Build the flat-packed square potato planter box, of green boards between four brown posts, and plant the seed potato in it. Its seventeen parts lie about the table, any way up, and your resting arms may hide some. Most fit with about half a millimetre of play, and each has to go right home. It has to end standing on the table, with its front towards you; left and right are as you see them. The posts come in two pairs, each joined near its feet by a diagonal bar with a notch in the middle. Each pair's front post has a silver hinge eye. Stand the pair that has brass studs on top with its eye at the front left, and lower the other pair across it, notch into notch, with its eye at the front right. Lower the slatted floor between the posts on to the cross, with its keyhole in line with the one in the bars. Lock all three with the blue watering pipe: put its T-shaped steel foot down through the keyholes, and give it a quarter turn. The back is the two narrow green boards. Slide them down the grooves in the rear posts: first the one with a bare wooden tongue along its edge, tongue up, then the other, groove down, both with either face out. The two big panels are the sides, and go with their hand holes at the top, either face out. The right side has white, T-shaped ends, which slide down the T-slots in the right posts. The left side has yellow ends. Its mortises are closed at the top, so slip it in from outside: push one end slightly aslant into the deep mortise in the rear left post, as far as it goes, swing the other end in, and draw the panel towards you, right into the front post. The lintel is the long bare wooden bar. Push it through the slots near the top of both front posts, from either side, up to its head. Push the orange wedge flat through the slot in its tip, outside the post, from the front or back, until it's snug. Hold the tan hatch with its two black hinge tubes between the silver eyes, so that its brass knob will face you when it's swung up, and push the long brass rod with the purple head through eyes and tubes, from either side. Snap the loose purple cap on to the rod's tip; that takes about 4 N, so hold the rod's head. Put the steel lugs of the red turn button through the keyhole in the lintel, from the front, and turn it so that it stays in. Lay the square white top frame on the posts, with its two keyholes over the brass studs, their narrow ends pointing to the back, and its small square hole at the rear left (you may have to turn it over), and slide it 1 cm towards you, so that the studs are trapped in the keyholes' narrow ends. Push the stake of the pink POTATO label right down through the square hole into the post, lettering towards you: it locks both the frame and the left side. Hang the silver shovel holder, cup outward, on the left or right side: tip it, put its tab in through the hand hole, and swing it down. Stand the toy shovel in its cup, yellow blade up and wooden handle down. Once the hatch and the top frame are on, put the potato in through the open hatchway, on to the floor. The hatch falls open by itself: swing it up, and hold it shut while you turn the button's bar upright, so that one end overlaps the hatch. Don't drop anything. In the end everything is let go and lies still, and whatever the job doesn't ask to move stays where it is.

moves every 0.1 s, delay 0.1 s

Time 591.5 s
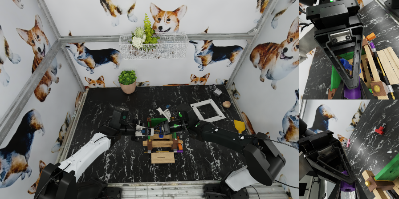C549 R502671343405530497525584548021 L503672344586546520493550414022

hold
hold
hold
hold
R500500500499501500514
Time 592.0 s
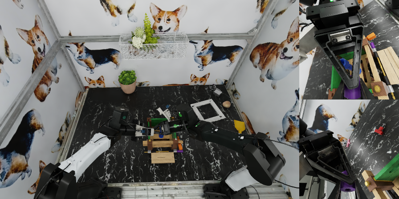C549 R502671343405530497525584549021 L503672344586546520493551414022

R500500500499501500514
R507498501499501500512
R514496501
R513495500
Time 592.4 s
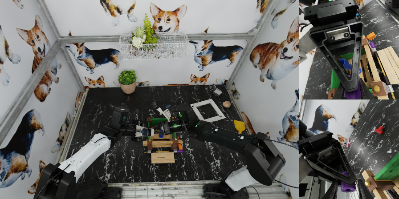C549 R502671343405530497525584547033 L503672344586546521493551414021

R516494498
R516494496
R515495493
R514496492
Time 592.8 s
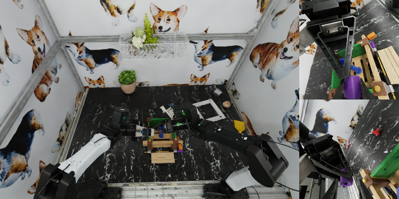C549 R506669345405530499526585546033 L503672344586546521493552415021

R513497491501497500500
R513498491501497500500
R513497491
R511497491500497500500
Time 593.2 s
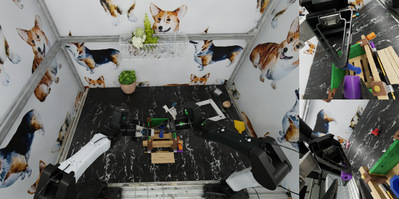C549 R509669345405530500526585547033 L503672344586546521493551414021

R508498491500497499500
R506499491500497499500
R505499491501497500500
R504498492501497500500
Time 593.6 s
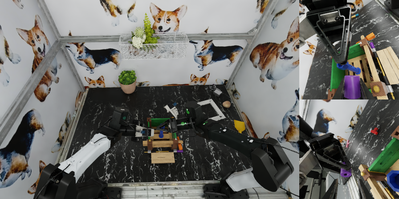C549 R510669345405530499527585546033 L503672343586546520493551414021

R504497493501497500500
R504498493501497500500
R503498494
R502498496
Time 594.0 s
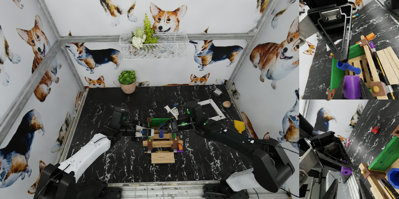C549 R511668344405530498526584547033 L503672343586546520493551414021

R501500497
hold
hold
hold
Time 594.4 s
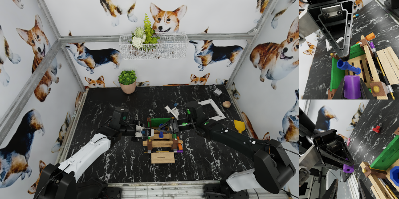C549 R511668343405530497525584548033 L503672343586546520493551414021

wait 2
R515501498506499498500
R529501496511497496500
R531500495512497496500
R530505490515494494500
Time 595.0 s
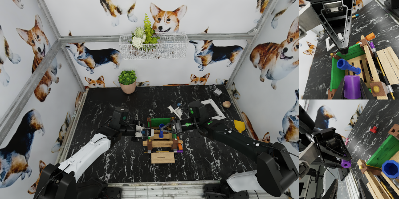C549 R517667343405532499527581552033 L503672343586546520493551414022

R528512486518492491500
R528517485520491490500
R529519485522491489500
R527521485523490489500
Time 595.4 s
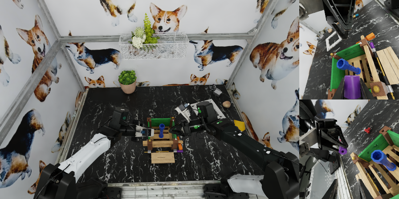C549 R526668341407538501528567568033 L503672343586546520493551414022

R526522485523490488500
R525523487524491488500
R525523487524491487500
R524523488524492487500
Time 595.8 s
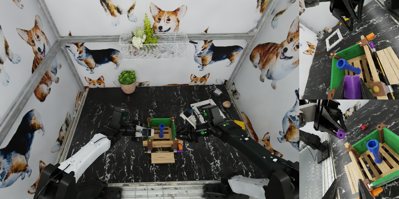C549 R534672337411545503526546585033 L503672343586546520493551414022

R523523489524492487500
R522525490524492487500
R521525491524492487500
R520525493524492487500
